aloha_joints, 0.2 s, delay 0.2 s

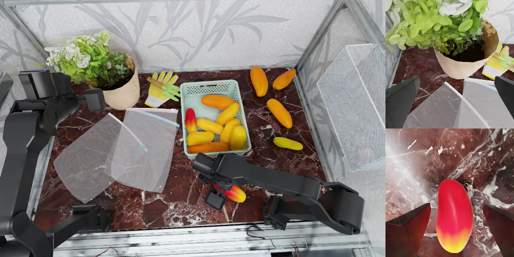R joints 60 79 46 -58 4 2, 108 -137 49, 4 -6 -100, 85 -53 7, 61. L joints 1 70 74 -44 0 -1, 353 312 285, 76 2 -65, 3 -100 1, 86. Camera -40 -22 834, 43 -1 -90, -4 -100 0
[0.014, 1.225, 1.298, -0.776, -0.008, -0.019, 1.00, 1.054, 1.385, 0.799, -1.020, 0.063, 0.042, 0.71]

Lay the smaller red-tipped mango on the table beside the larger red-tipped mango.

[0.014, 1.225, 1.298, -0.776, -0.008, -0.019, 1.00, 0.779, 1.522, 1.182, -1.213, -0.022, -0.002, 0.65]
